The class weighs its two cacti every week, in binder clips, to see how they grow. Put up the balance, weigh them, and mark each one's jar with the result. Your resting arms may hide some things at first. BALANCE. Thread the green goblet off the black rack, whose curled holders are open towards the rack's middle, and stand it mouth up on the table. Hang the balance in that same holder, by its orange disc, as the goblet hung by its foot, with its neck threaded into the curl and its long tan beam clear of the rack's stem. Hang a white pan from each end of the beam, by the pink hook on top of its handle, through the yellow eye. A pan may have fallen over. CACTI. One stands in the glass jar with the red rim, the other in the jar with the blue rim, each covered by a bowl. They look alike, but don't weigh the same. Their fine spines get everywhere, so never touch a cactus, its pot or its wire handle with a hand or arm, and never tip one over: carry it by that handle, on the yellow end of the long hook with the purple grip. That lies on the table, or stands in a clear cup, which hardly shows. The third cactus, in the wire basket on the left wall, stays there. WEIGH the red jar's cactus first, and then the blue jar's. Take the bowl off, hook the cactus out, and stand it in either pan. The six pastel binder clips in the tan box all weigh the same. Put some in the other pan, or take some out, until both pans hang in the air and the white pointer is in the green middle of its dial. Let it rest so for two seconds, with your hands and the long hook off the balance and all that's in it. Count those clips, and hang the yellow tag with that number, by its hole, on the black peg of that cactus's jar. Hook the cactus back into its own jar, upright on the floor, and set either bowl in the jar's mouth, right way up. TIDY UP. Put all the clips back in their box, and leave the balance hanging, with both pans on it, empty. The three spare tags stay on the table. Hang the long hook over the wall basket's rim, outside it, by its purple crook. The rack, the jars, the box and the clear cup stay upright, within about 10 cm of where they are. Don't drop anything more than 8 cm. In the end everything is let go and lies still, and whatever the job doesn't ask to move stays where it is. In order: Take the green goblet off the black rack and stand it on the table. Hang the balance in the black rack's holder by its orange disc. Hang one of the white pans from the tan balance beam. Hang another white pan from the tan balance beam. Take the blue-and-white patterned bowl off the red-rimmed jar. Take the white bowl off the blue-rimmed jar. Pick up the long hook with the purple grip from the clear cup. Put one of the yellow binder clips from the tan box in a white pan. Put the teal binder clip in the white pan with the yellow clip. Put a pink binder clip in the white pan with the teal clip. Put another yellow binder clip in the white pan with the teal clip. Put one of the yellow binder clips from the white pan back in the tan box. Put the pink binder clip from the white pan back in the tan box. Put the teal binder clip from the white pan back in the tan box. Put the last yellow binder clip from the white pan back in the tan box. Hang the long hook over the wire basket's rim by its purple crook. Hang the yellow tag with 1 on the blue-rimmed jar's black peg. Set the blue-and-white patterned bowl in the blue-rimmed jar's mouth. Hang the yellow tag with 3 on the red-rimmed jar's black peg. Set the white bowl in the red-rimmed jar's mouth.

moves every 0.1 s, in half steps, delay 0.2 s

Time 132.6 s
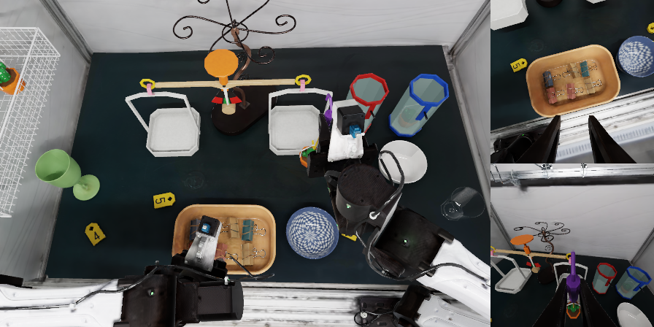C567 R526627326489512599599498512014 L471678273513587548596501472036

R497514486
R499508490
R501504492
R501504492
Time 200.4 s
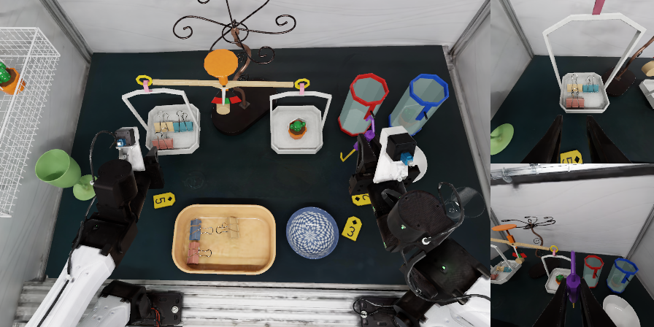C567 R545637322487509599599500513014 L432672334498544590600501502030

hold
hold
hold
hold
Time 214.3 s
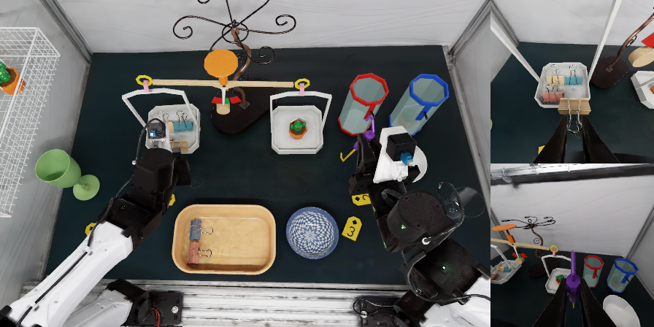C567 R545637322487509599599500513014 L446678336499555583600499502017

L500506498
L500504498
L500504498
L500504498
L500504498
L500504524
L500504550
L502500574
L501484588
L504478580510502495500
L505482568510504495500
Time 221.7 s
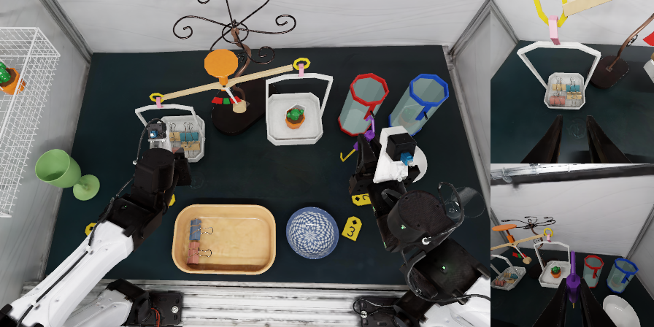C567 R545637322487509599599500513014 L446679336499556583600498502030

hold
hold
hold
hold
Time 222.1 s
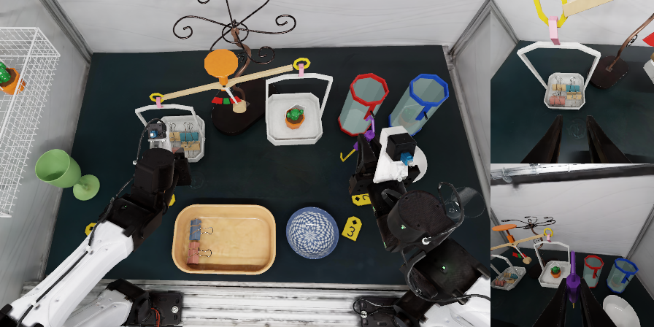C567 R545637322487509599599500513014 L446679336499556583600498502030

hold
hold
hold
hold
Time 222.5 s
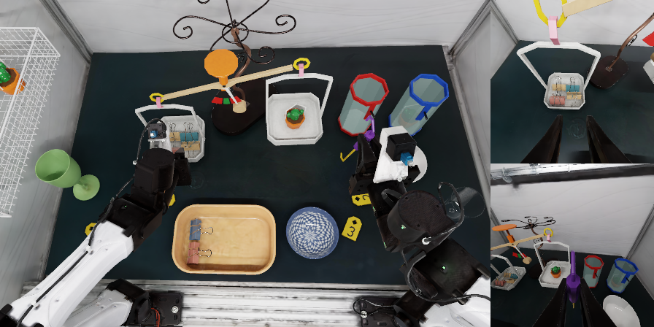C567 R545637322487509599599500513014 L446679336499556583600498502030

hold
L503528508504500502500
L503556516506500504500
L501554514506500504500
L504550522510500503500
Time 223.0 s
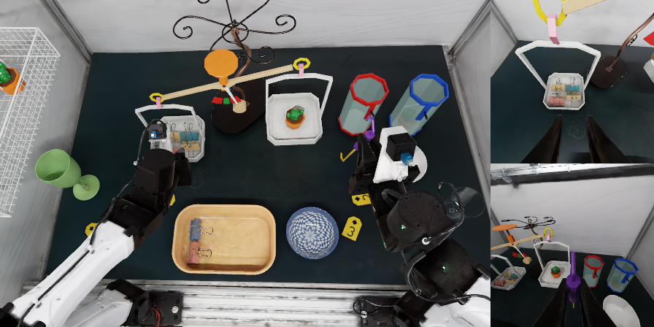C567 R545637322487509599599500513014 L446684336499556583600499502030

L507536534520500501500
L504524532518500501500
L503528538516498501500
L504516550520498499500
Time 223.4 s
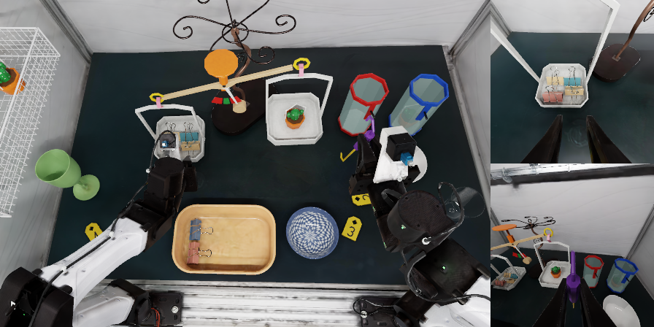C567 R545637322487509599599500513014 L447697337499557582600502500030

L503510546520498499500
L499510540516496499500
L499498542516498497500
L500496548514498497500
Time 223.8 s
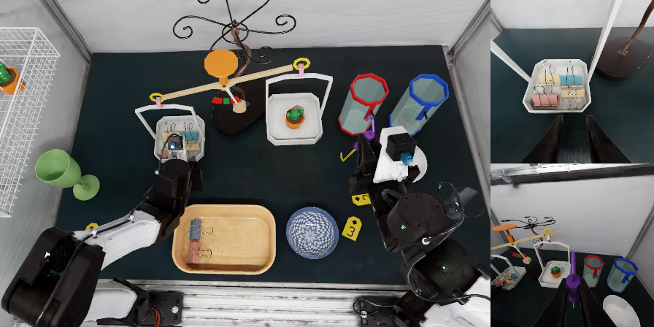C567 R545637322487509599599500513014 L448703342499554584600502500030

L500496548510498497500
L504488548512500497500
L507482542512500497500
L505486536510500497500
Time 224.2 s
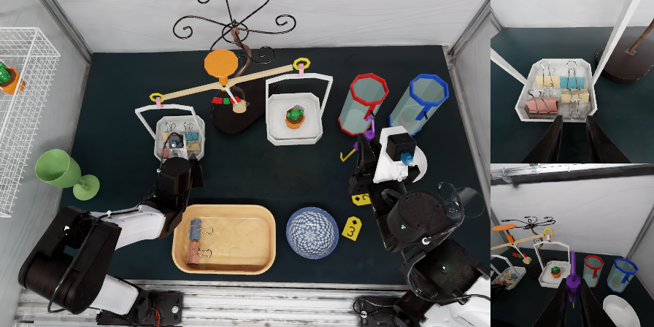C567 R545637322487509599599500513014 L447707347498552585600502502030

L504488532508500499500
L503490534506500500500
L502490532
L502490530
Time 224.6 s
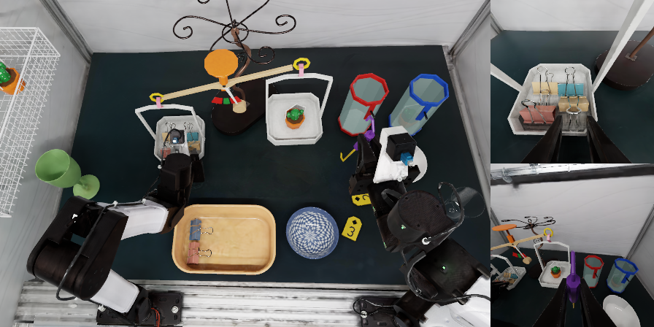C567 R545637322487509599599500513014 L447707350498551586600502502030

L502490524
L501490518
L501488516
L501486514
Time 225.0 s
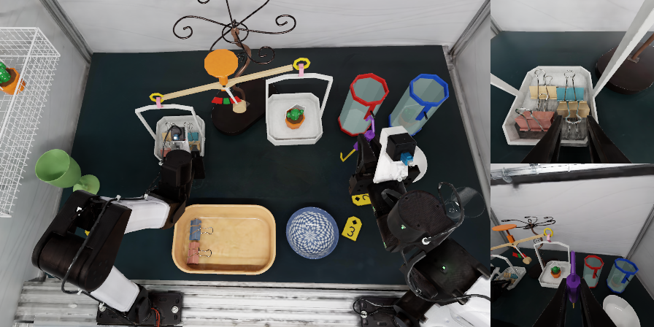C567 R545637322487509599599500513014 L447708352498551586600502502030

L501488514504500500494
L501488514504500500494
L501490512504500500488
L501494508502500500488
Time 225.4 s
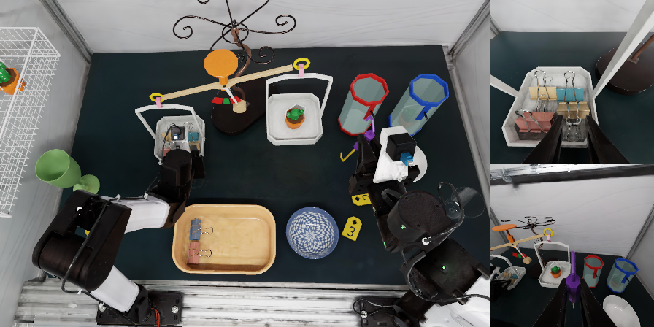C567 R545637322487509599599500513014 L447707353498550587600501502025

L500498502500500500489
L500500502500500500491
L500500500500500500494
L500502500500500500494
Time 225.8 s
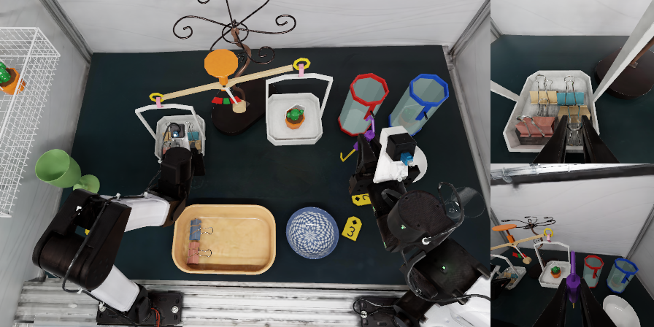C567 R545637322487509599599500513014 L447706354498549587600501502017

L500500500500500500504
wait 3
L500494500
L500490500
L498484500
L498480498
L496474498
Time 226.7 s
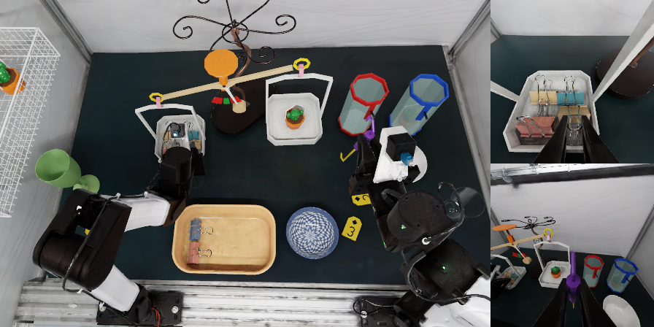C567 R545637322487509599599500513014 L448706354498549587600501502017

L498470498
L498468500
L498468498
L498470498
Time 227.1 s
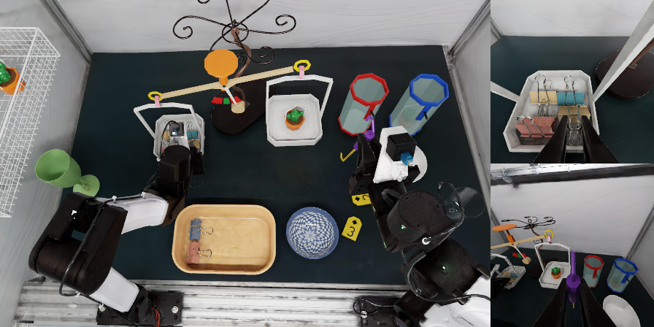C567 R545637322487509599599500513014 L447704354498549587600501502017

L496470498
L496470498
L496470498
L498468498
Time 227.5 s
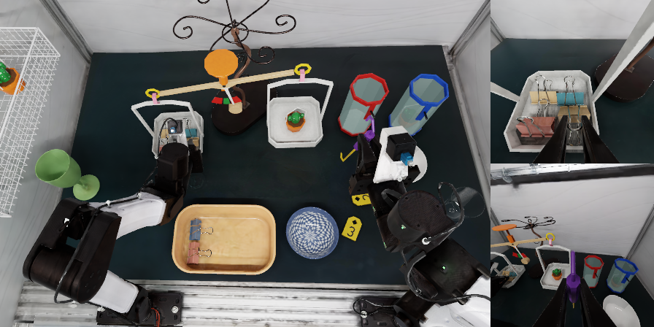C567 R545637322487509599599500513014 L447701354498549587600501502017

L498468498
L498466498
L498466498
L498462498
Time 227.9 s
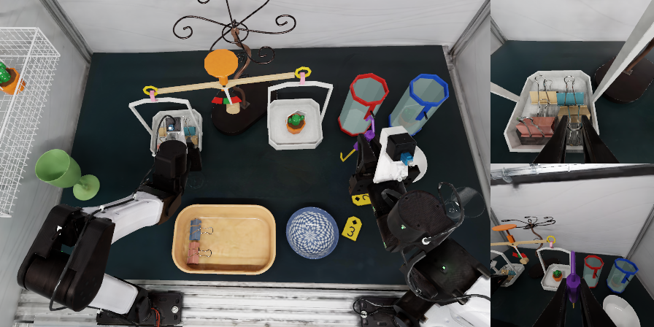C567 R545637322487509599599500513014 L446699354498550587600502502017

L498458498
L498452498
L498446498
L498444494
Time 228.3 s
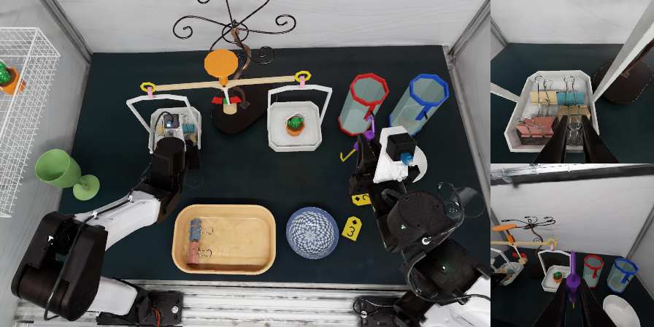C567 R545637322487509599599500513014 L446694354498549587600501502017

L497446488
L496450470
L497454456
L497462438
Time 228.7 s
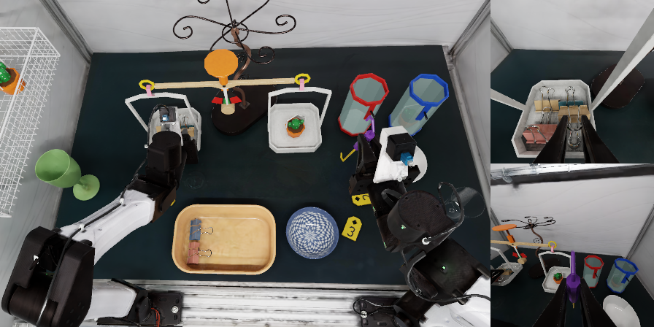C567 R545637322487509599599500513014 L446686353498548588600501502017

L497476430
L497496430494498500500
L493512436492496501500
L490516447492496501500
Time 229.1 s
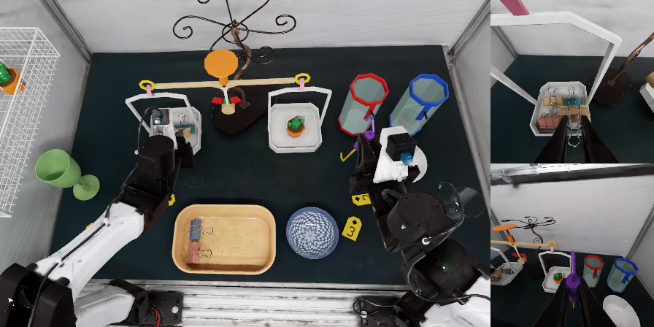C567 R545637322487509599599500513014 L446679346500546589600500500017

L490514451494496502500
L493510458494496500500
L493508462496496500500
L493508466496494500500
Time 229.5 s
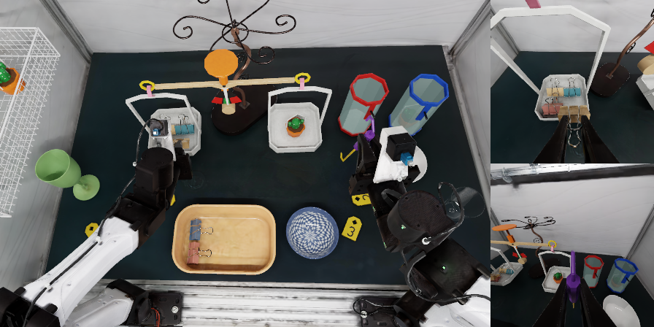C567 R545637322487509599599500513014 L446679340500548588600501500017

L493510464496494500500
L493510466
L492510469
L490510477
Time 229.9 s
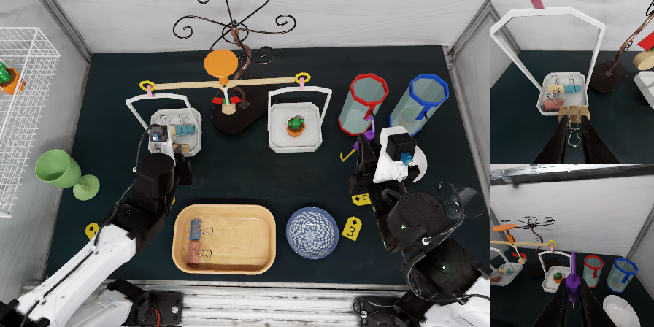C567 R545637322487509599599500513014 L446679337499548588600501500017

L491510481
L493510484
L493510484
L495508486
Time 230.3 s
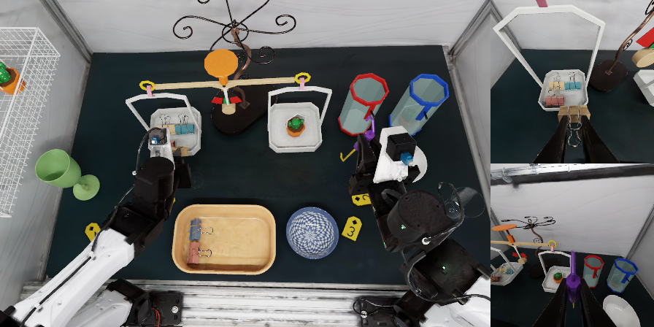C567 R545637322487509599599500513014 L446679336499548587600501501017

L495508486
L495506488
L495504492
L498504496
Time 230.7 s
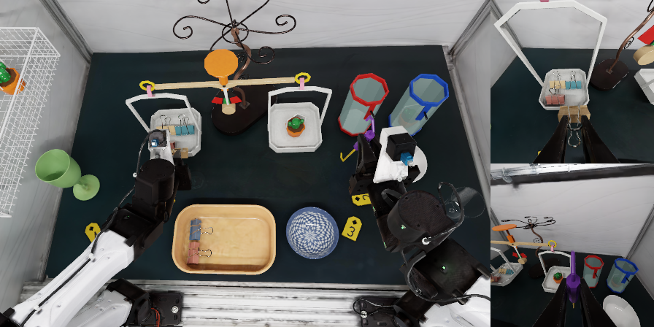C567 R545637322487509599599500513014 L445680335498549587600501502017

hold
hold
hold
hold
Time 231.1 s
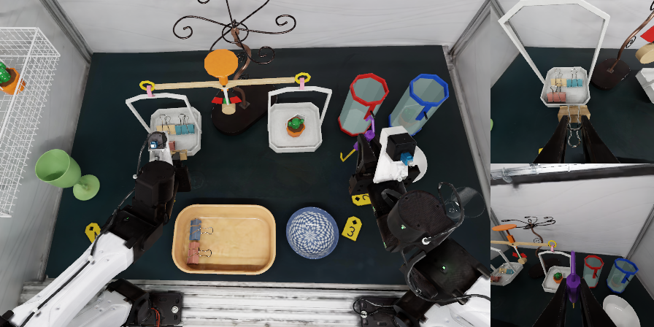C567 R545637322487509599599500513014 L445680334497549587600501503017

hold
hold
hold
hold
hold
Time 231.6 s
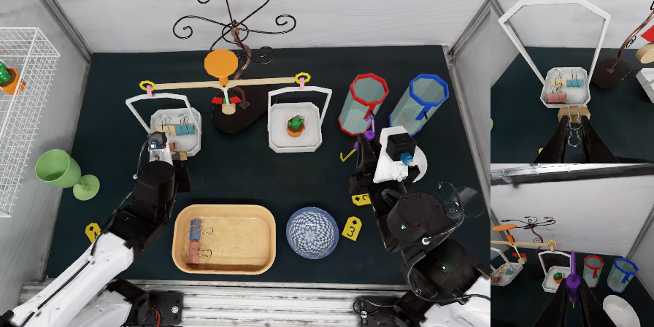C567 R545637322487509599599500513014 L445680334497549587600501503017

hold
hold
hold
hold
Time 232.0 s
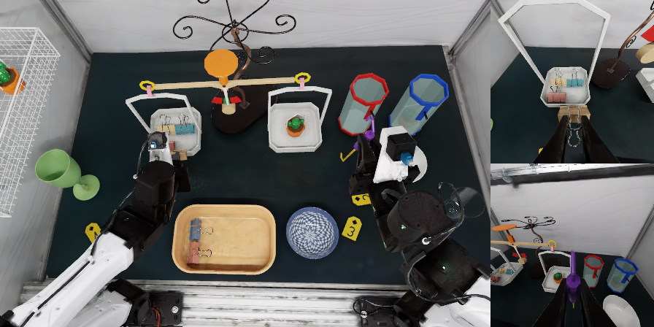C567 R545637322487509599599500513014 L445680334497549587600501503017

hold
hold
hold
hold
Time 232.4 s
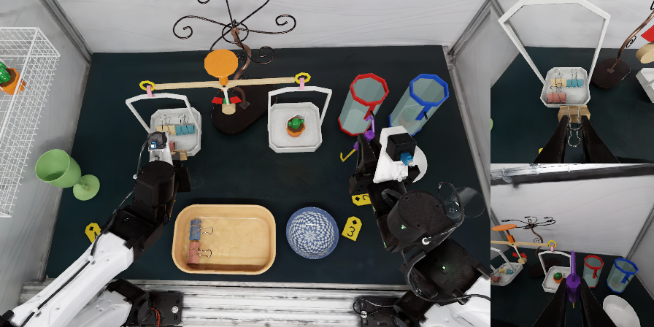C567 R545637322487509599599500513014 L445680334497549587600501503017

L515498483500516502500
L527496464498532504500
L542490447498546504500
L550484440496552506500
L553488436493556509500
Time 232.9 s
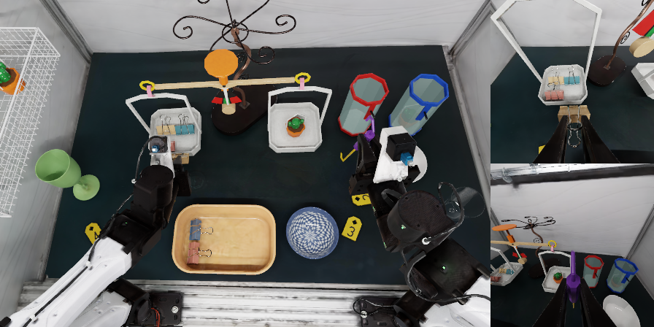C567 R545637322487509599599500513014 L447679330505549587600501493017

L555498434487558511500
L553504432485558511500
L555502432485560511500
L555492434487560509500
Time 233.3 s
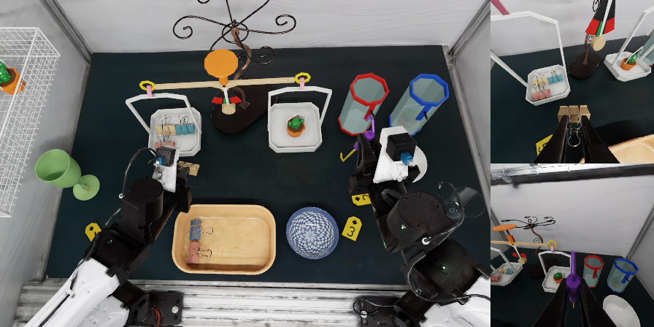C567 R545637322487509599599500513014 L454677321526551582595504468017

L558482438490560507500
L558480440492560505500
L556482440492560505500
L552486440492560505500
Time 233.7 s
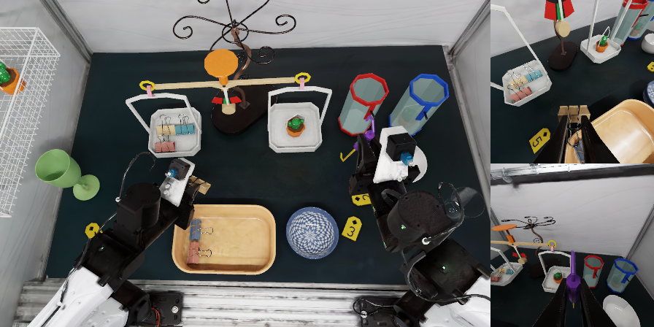C567 R545637322487509599599500513014 L461678313543558569583505444017

L552486442494560502500
L550494446494562502500
L548498448494562502500
L545502455496562500500
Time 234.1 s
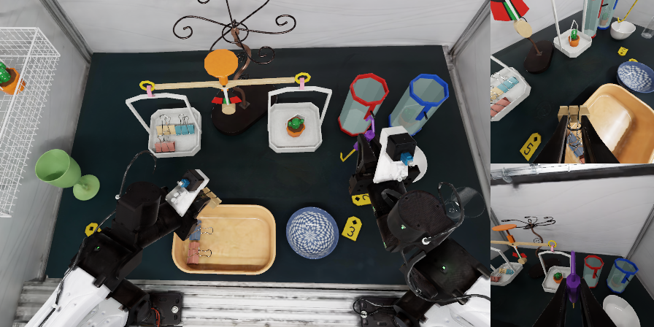C567 R545637322487509599599500513014 L468678305558562553565504424017

L543506457496562498500
L538512465498560498500
L534512471500556496500
L529502480504546494500
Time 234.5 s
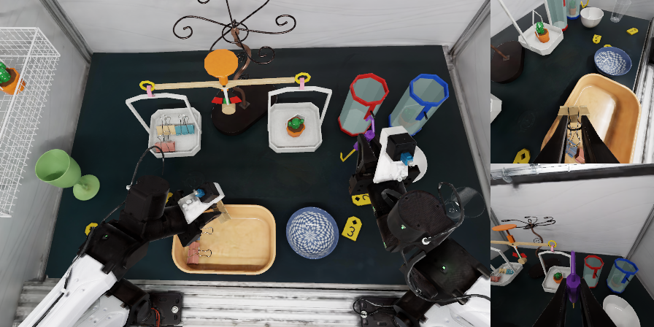C567 R545637322487509599599500513014 L473684299567567531541500409017

L523496486503538492500
L519492493505532490500
L516492497505526490500
L514492499505524490500
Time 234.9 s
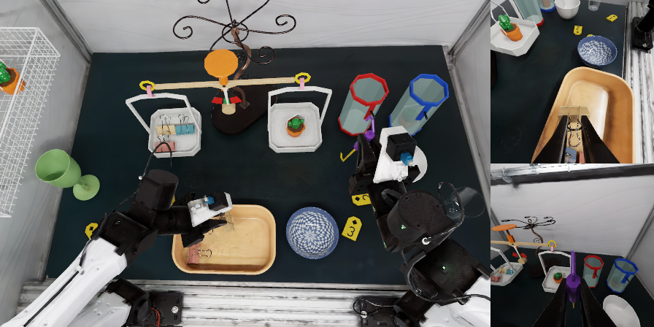C567 R545637322487509599599500513014 L476689297571568517524499403017

L514490501505522490500
L514494501503520492500
L514492501503520492500
L514486501503514490500
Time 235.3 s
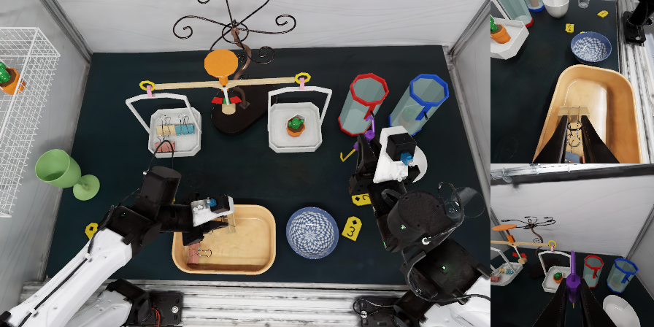C567 R545637322487509599599500513014 L477692296572568510515499401017

L512478503503510490500
L510474503503508490500
L508476501501506490500
L508476503501506490500
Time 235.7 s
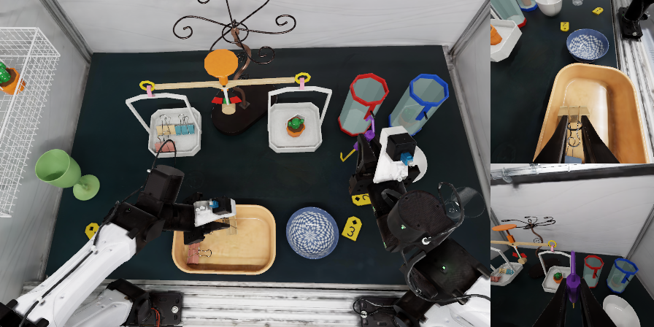C567 R545637322487509599599500513014 L477693296573568508511500401017

L508476503499504492500
L506480502499504492500
L504490498
L500500494
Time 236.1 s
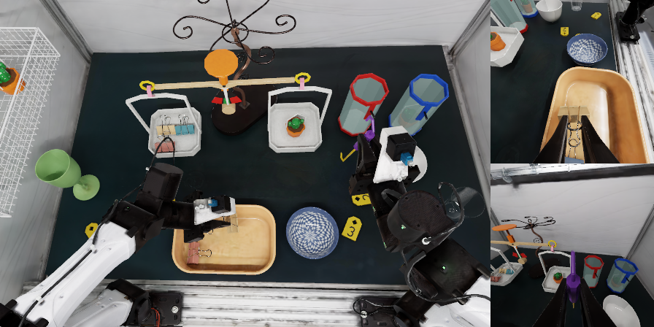C567 R545637322487509599599500513014 L478690297575565508509501400017

L500504494
L498504496
L498504498
hold
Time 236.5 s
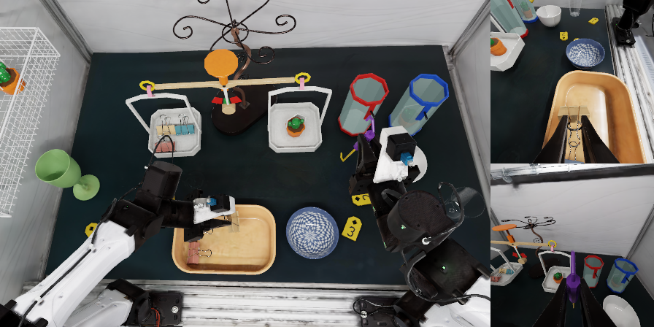C567 R545637322487509599599500513014 L478690297576564506509500400017

hold
hold
R471506510500498502490 L498518500
R443510520500496502490 L498532500
R422510526502496504490 L496548498
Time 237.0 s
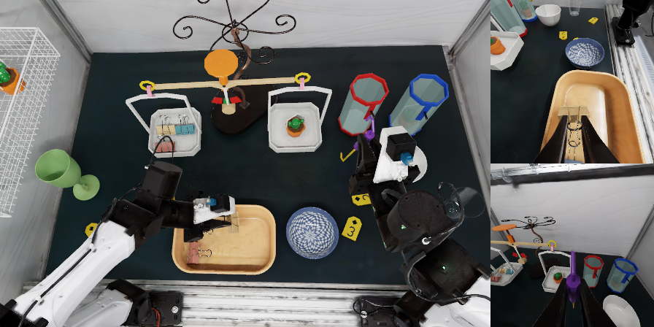C567 R543638322486509599599500514014 L478691297576564506509499400017

R443504522 L496538498
R452484530507502510490 L498536502
R457466537511502513490 L500534506506500500500
R443470546511502511490 L500542504
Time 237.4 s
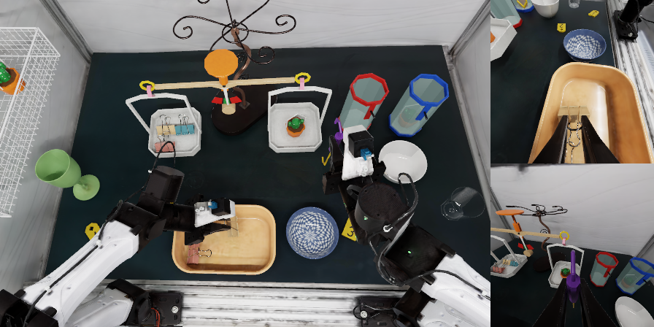C567 R533645325483514598598496518014 L477696296576565505509497400017

R450480556509500509490 L500546502
R467478565507500510490 L500546504506500498500
R481470566509500509490 L500530506508500497500
R489468563509500509490 L500516506508500497500
